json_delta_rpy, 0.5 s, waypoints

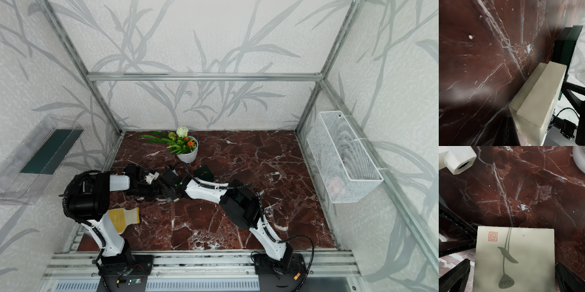R 319 139 44, 46 29 -84, 53 -84 0, 95. L 314 202 11, 18 -77 -61, 15 -59 79, 0. Camera -115 -59 905, 63 -1 -77, -1 -100 0

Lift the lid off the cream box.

{"right": {"position": {"x": 2.0, "y": 0.6, "z": -11.6}, "rotation": {"roll": 0.3, "pitch": -0.2, "yaw": -0.4}, "grip": 1.00}, "left": {"position": {"x": 3.7, "y": -3.7, "z": -0.8}, "rotation": {"roll": 0.0, "pitch": -0.3, "yaw": 0.2}}}
